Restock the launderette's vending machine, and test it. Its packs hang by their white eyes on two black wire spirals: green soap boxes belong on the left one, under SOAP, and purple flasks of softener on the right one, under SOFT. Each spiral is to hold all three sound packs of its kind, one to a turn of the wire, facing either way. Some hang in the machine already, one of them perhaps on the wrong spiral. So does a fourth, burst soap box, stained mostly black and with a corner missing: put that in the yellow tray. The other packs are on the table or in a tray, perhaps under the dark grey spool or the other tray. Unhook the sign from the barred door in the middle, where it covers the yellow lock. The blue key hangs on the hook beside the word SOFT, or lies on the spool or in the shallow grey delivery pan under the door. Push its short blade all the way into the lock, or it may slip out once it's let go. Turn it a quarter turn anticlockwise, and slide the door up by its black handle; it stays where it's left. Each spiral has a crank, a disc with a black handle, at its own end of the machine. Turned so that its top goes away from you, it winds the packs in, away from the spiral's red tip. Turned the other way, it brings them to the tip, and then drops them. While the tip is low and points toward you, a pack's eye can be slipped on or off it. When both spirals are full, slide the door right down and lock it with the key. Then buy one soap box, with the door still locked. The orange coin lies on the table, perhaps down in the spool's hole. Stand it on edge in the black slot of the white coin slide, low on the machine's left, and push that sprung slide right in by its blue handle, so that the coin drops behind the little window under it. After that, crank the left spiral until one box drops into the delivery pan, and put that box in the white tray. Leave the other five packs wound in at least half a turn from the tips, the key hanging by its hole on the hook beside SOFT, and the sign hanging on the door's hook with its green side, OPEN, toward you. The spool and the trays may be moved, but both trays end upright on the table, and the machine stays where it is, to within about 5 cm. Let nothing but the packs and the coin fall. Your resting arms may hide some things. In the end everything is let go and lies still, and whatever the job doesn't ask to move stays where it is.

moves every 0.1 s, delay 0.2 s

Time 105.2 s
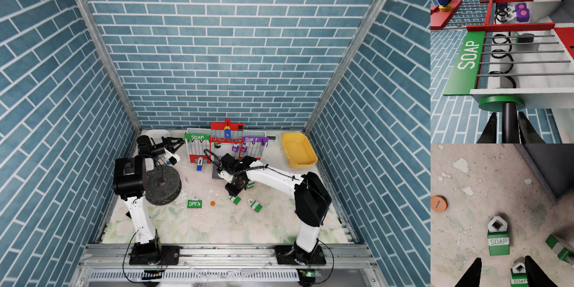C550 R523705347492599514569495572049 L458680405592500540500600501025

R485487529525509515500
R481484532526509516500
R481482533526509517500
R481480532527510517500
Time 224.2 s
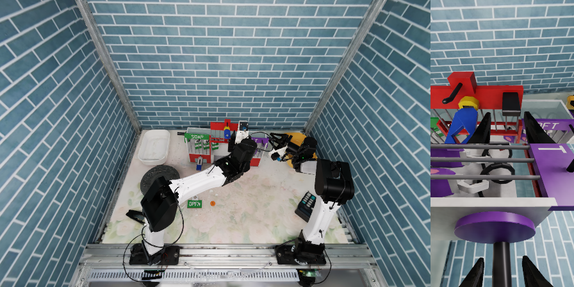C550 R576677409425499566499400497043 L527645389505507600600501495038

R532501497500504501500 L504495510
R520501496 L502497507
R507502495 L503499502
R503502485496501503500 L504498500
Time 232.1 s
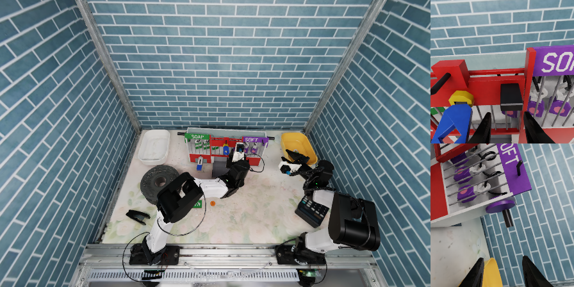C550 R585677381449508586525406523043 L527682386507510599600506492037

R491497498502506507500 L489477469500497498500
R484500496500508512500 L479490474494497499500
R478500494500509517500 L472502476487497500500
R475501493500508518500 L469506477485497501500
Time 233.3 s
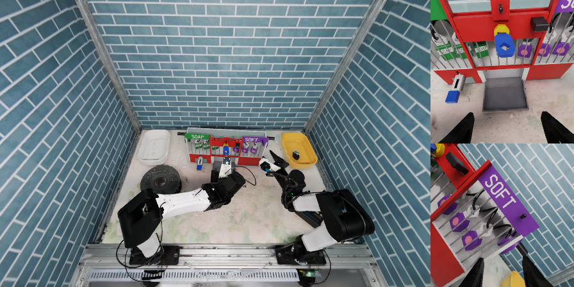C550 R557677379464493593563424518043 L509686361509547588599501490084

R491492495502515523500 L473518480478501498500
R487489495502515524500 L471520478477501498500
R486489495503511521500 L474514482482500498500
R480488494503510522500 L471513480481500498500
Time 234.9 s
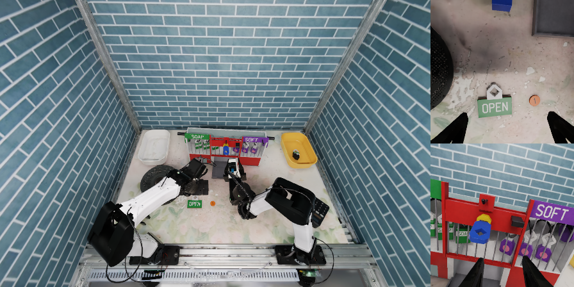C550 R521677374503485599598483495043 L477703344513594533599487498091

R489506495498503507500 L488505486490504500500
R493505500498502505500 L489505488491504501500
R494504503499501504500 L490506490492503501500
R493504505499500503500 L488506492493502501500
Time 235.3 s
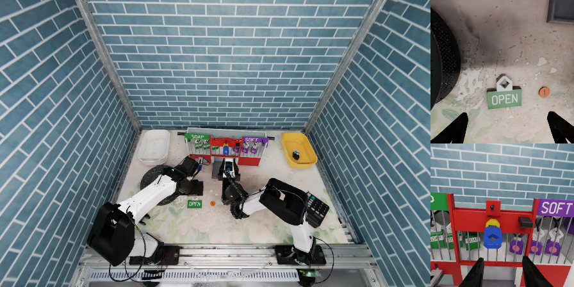C550 R516676374508485599599493491043 L473704342514596524599486498091

R493504505499500503500 L489506493493502501500
R493505505 L489505493494502502500
R493504505499499502500 L489506492493502502500
R493505504 L490505492494502502500
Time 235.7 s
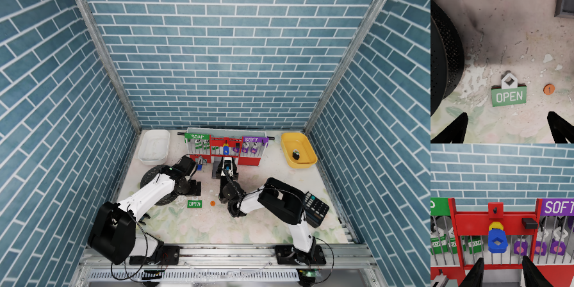C550 R514675375509485598600498491043 L470705342514597521599486499091

R495505502 L492504493495502501500
R497506501 L495503493496502501500
R498506500 L496502493496502501500
R498506500 L496502493496502501500
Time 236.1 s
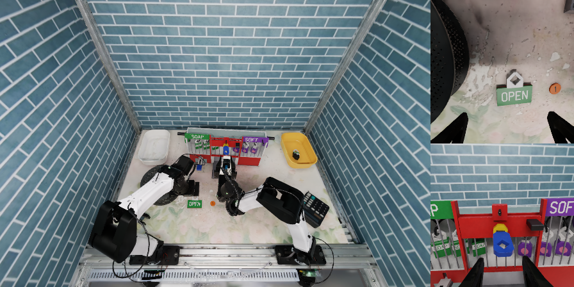C550 R513675376509485598600499491043 L468706341514597519599486498091

R498506500 L496503493496502501500
R498505500 L497502495497501501500
R499503500 L498501496
L499501498
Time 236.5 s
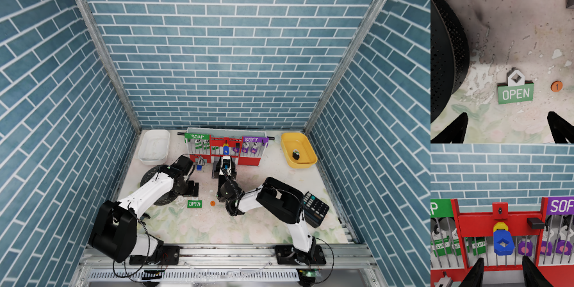C550 R513676376508486599600499491043 L468706340513598516599487497091

hold
hold
hold
R499502507500494499500
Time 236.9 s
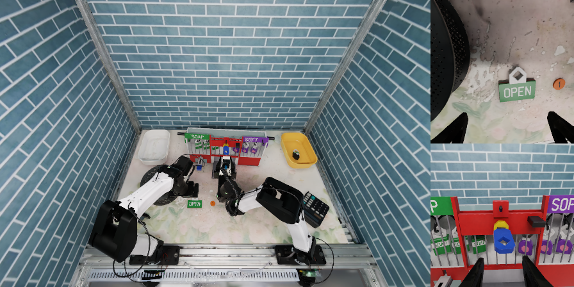C550 R512676376508486599600499491043 L467706339513598515599487497091

R498503514500488498500
R500503513500490498500
R502501514499493499500
R500496511500495500500
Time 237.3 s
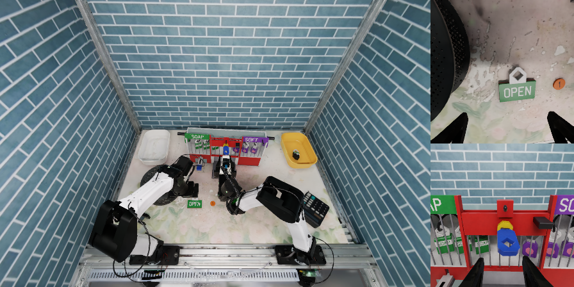C550 R513678380502487599600496498043 L467706339513598515599487497091

R501494511500496501500
R503491510
R503489509502499502500
R502486508502500503500
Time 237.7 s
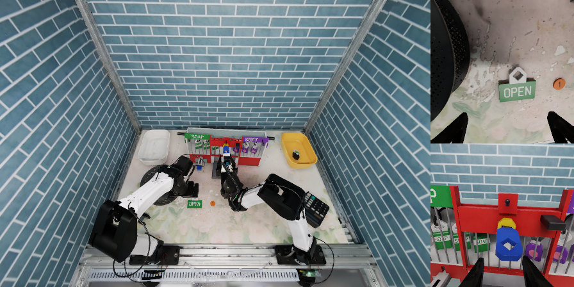C550 R513680383497489599600494502043 L467706339513598515599487497091

R501484509503501504500
R502484511503501504500
R503485510503502504500
R503489507502501503500
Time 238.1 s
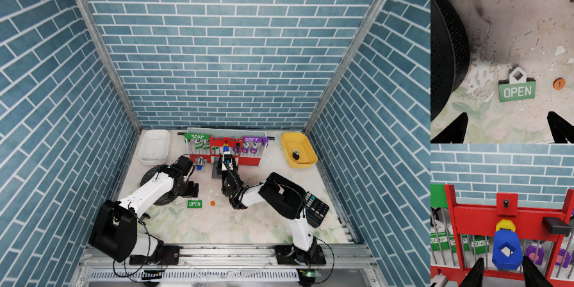C550 R513679385497488599600495503043 L467706339513598515599487497091

R502491504502501502500
R501492503
R501491502502501502500
R501491502502501502500
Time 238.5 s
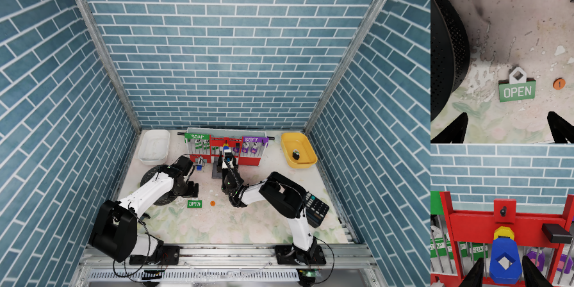C550 R513678386497488599600496502043 L467706339513598515599487497091

R501492502
R502494502501501502460
R502495501501501501460
R502496500501501501472
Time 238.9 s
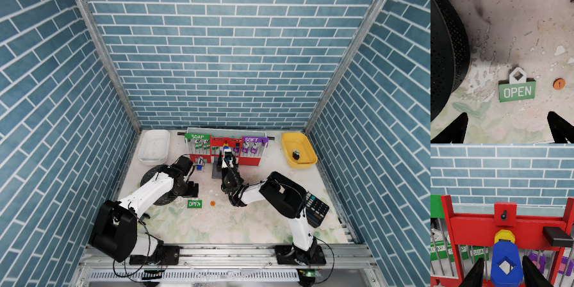C550 R513677387498487599600497502028 L467706340513598515599487497091

R502496500501501501472
R501497500501501501473
R501497500
R501497500
R501497500
R501497500
R501497500
R501497500
R501497500
R501497500
R500497500
R500497500
R500497500
R501497500
R500497500
R500497500
R500497500
R500497500
R500497500
R500497500
R500497500
R500497500
R501497500
R500497500
R500497500
R500497499
R500497500496502501490
R499496501492505502490
R499496502489508502490
R499495502486509501490
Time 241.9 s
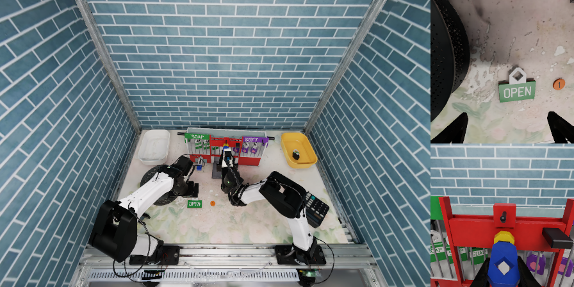C550 R513677387500488599600498499028 L467706340513598515599487497091

R500496502489505508490
R501497502493501516490
R501497502497499523490
R501498502498498526490
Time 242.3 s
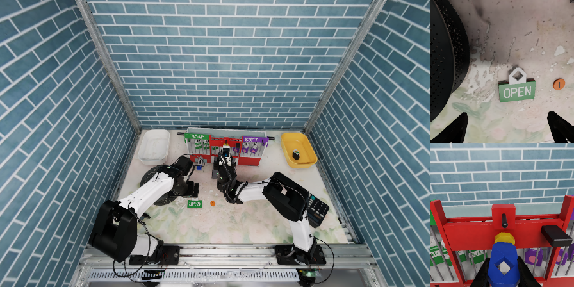C550 R512676387509497600599505491028 L467706340513598515599487497091

R502498502499498527490
R502498502499498527490
R502498502499498527490
R502498502499498528490
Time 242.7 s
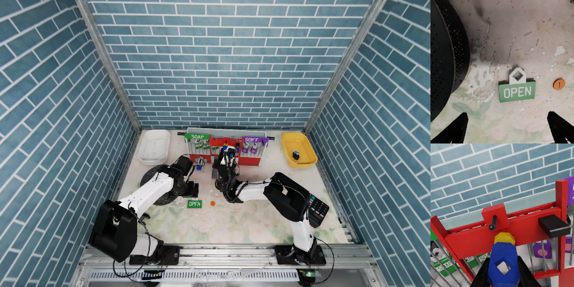C550 R512676387509497600593535492028 L467706340513598515599487497091

R502498501499498528490
R502498501499498528490
R503498501499498528490
R503498501499498528490
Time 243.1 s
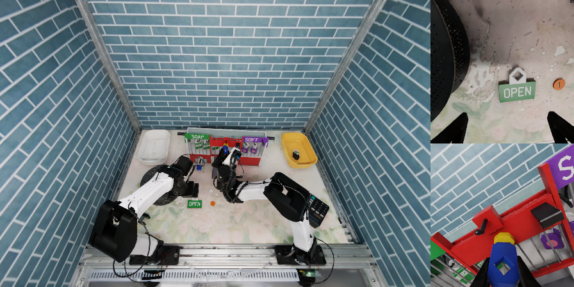C550 R513676387509498600582557494028 L467706340513598515599487497091

R503498501499498528490
R503499501499498527490
R503499501499498527490
R503499501499498527490
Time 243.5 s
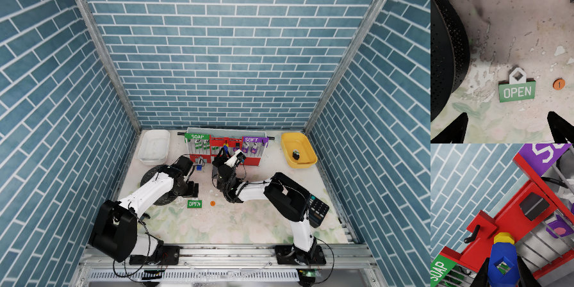C550 R513675387509498600559581496028 L467706340513598515599487497091

R503499501499498527490
R503499501499498528490
R503499501499498528490
R503500501500498528490
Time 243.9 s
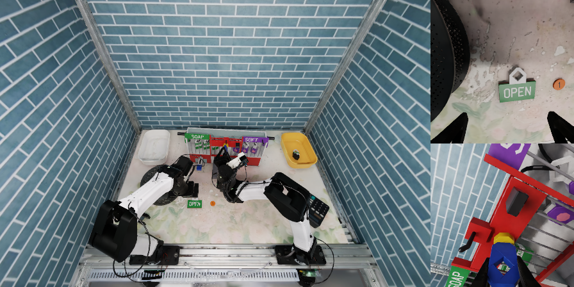C550 R513675387509499600537593498028 L467706340513598515599487497091

R503500501500498527490
R503500501500498527490
R503500501500498527490
R503500501500498528490
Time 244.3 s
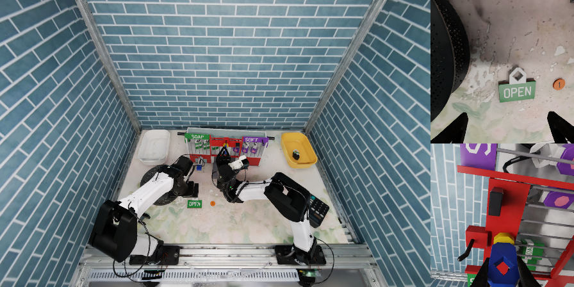C550 R513675387509499600510600500028 L467706340513598515599487497091

R503501501499498520490
R503501501499498516490
R504501501498499504490
R503501501497499495490
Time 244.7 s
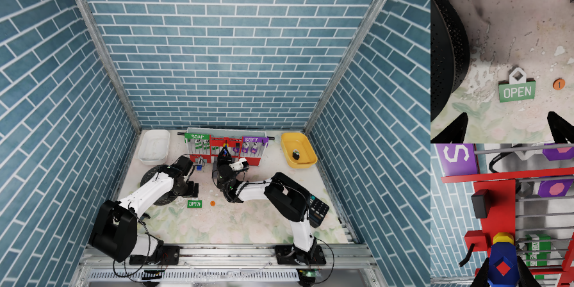C550 R513675387509499600494600501028 L467706340513598515599487497091

R503501501497499495490
R503501501498499496490
R504501501498499497490
R504501501498499498490
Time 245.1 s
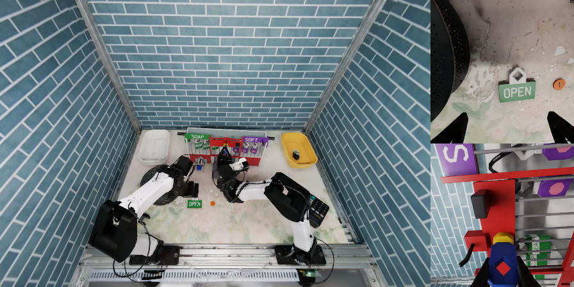C550 R513675387509499600496600501027 L467706340513598515599487497091

R504501501498499498490
R504501501498499498490
R503501501498499498490
R503501501498499498490
R503501501
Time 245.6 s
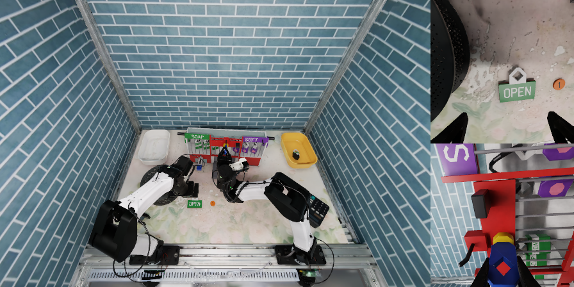C550 R513675387509500600497600501027 L467706340513598515599487497091

R503501500
R503501500
R503501501
R503501501
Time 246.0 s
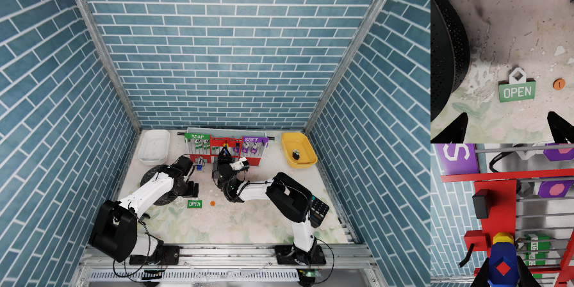C550 R513675387507501600498600499027 L467706340513598515599487497091

R502501501
R502501500
R503501496 L510501501
R503501491 L521503502
R503501486499502499490 L530504502
R502501481499503498490 L536502503
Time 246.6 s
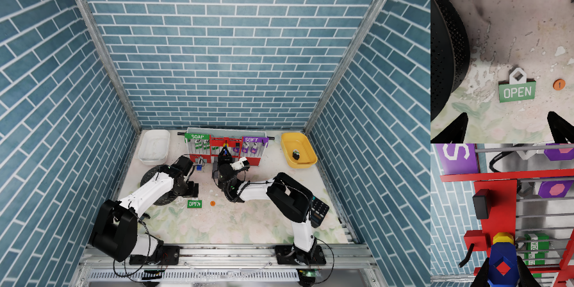C550 R514675387505501600498600499027 L470708339513598513599488498091

R500500467498501495490 L526496507503499499500
R500499454497500493490 L515493510504498499500
R506499456493495488490 L506492510504498500500
R510500470490491484490 L503493508504499500500
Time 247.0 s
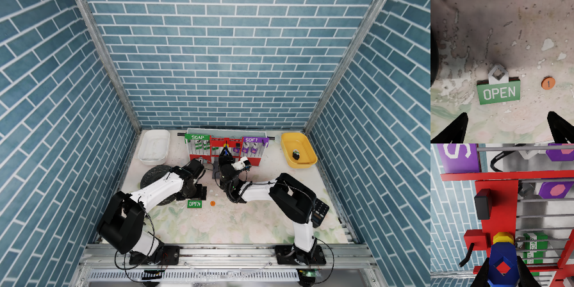C550 R514674383503502600500600498027 L477710337514598511599487496091

R513515485486486478490 L503494507504499500500
R510532491482481472490 L503494507504500500500
R505544491479477468490 L502494507503500500500
R501545488477475467490 L502495505
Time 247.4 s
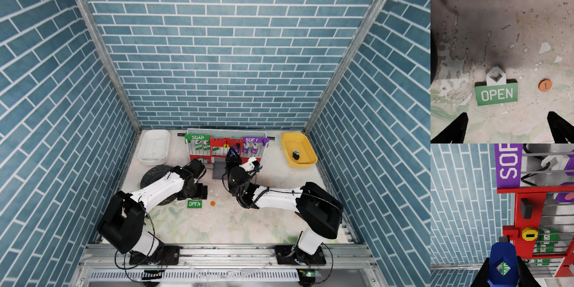C550 R522662377497503600502600497027 L477709338513598513599487498091

R500544486477474468490 L501497502
R500545484477473469490
R502546484477473469490
R503545484477473470490
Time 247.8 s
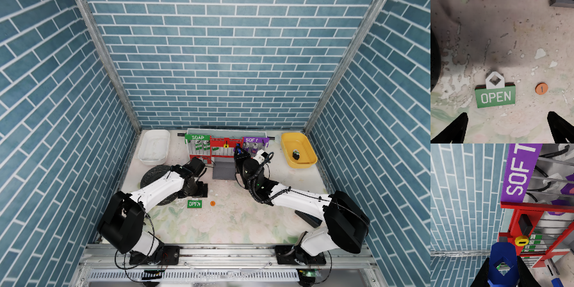C550 R529662377478519596525596486027 L478708340513598515599487498091

R503539483478474471490
R503531484479474473490
R503524483480473475490
R505524483480474475490
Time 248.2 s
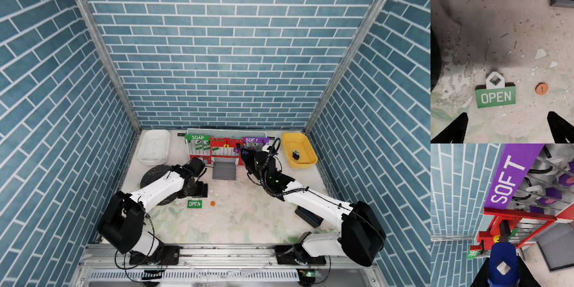C550 R535665377468538586546586479027 L478708340513598515599487498091

R506525482479474476490
R507526481479474476490
R508526480478474476490
R508529481478473476490
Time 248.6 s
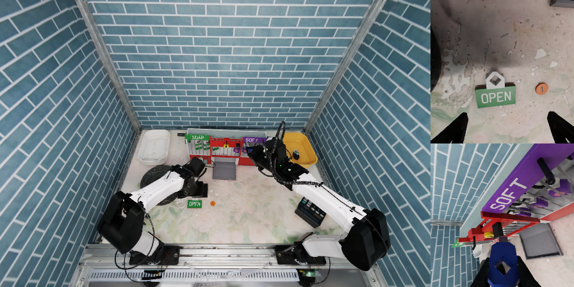C550 R541662377462551577561577479027 L478708340513598515599487498091

R508533480476473476490
R510535479475473476490
R511533478475474477490
R511530478475474477490
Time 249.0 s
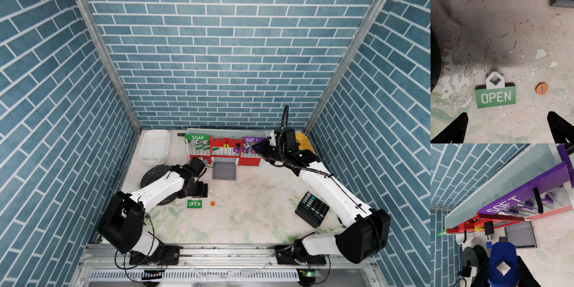C550 R548660377461568562578560484027 L478708340513598515599487498091

R512528478475474478490
R512527478475473478490
R510528487477476481490
R506529493479479484490
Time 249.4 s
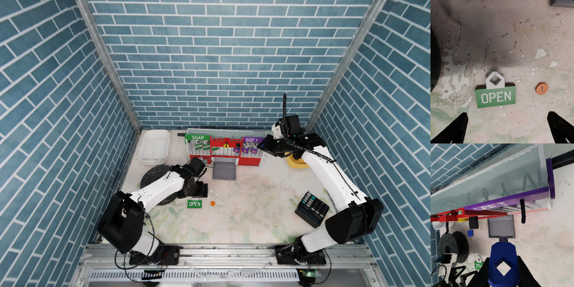C550 R555658378465581548590543493027 L478708340513598515599487498091

R502530496481482487490
R497530497483486491490
R494529496486489494490
R492527497487492496490
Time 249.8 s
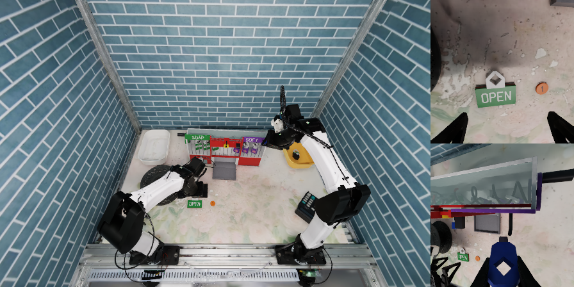C550 R558659382468586540594535500027 L478708340513598515599487498091

R491527497488493497490
R490526499488494497490
R490525501490494498490
R490525504490495498490
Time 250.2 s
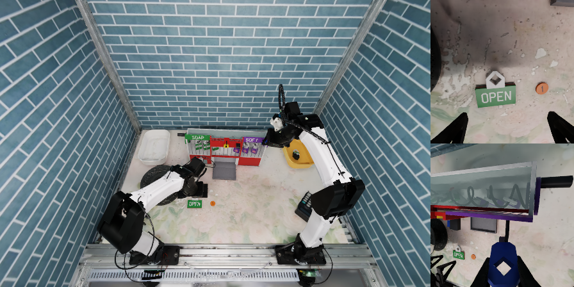C550 R558659383469587538594533502027 L478708340513598515599487498091

R490526507492495498490
R490526507492495497490
R490526507493495497490
R490526507493495497490
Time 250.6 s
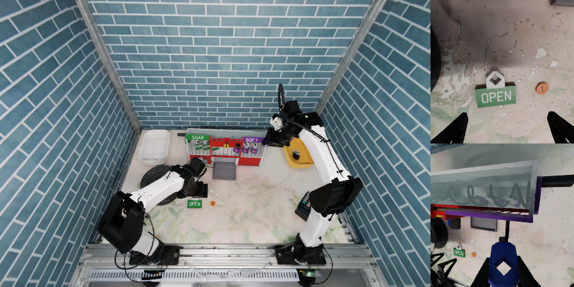C550 R558659383468588535594533502027 L478708340513598515599487498091

R490526507494496498490
R490526507494496498490
R490526507494496498490
R490525507494496498490
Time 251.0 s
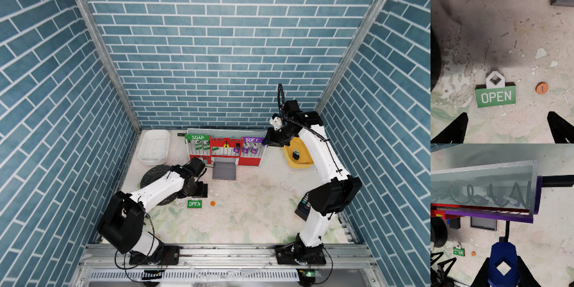C550 R558659383468588535594533502027 L478708340513598515599487498091

R490526507494496498490
R490526507494496498490
R490526507494497498490
R490525507494497498490
R493518501496498499490 L499513498497500504500
R495510496498499499490 L497525495494501507500
R496511493 L495536492490501509500
R496511490497498499490 L493541492488500511500
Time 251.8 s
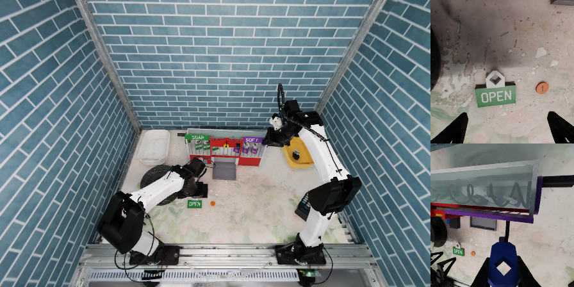C550 R558659383468588535594533503027 L478709339512598513599488497091

R496510490496498499490 L494531496491500509500
R494515491494497498490 L495525498494500507500
R493519491493496498490 L495520499495500506500
R492523491492496498490 L494520498495500506500
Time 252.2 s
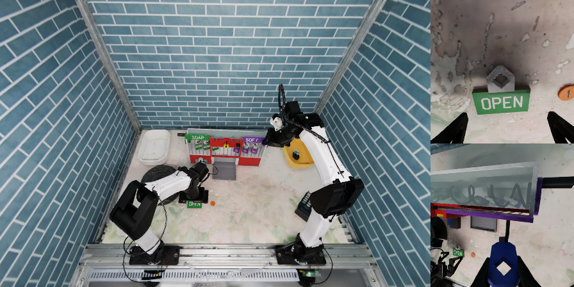C550 R558659383468587537594533503027 L476720335504600501600496497091

R492523491492496498490 L494518498495500506500
R492524494491496498490 L495513499497500504500
R492525497490496498490 L496509500498500504500
R492526498490496497490 L496507501499500503500
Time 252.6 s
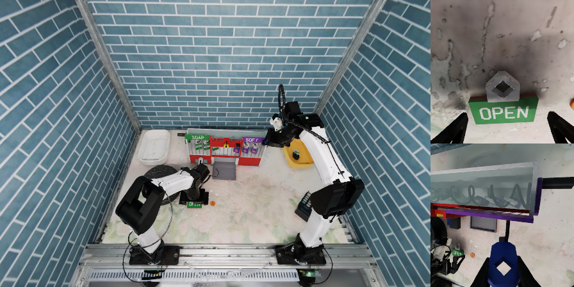C550 R558659383468587537594533504027 L476723335502600497600498497091

R492526501490496498490 L496507501499500503500
R492526504491496498490 L496507501499500503500
R492526507491496498490 L496507501499500503500
R492526506492496498490 L496506501499500503500
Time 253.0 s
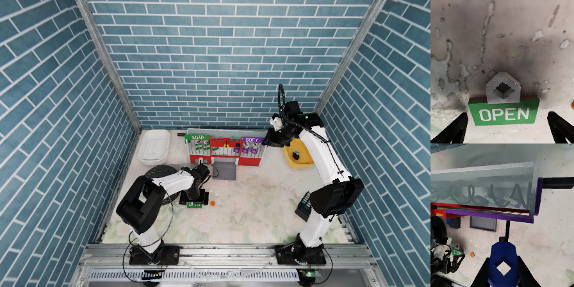C550 R558659383468588536594533504027 L476723335502600497600498497091

R492526506492497498490 L497503501
R492526506493497498490
R492526506493497498490
R492526506494497498490 L500501501500500501460
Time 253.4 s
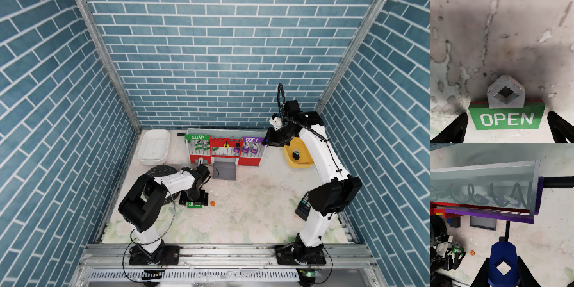C550 R558659383468588534594533504027 L475724335499600497600500497091

R492526506494497498490 L500501500500500500460
R492526506494497498490 L500500500500499500460
R492526506494497498490 L500500500500499500460
R492526506494497498490 L500501499500500500460
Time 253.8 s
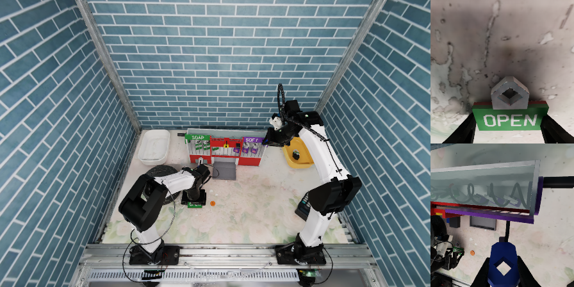C550 R558659383468588534594533504027 L475724335499600497600501497071

R492526506494497498490 L500501499500500500460
R492526506494497498490
R492526506494497498490
R492526506493498498490
R492526506493498498490
R492526506494498498490
R492526506494498498490
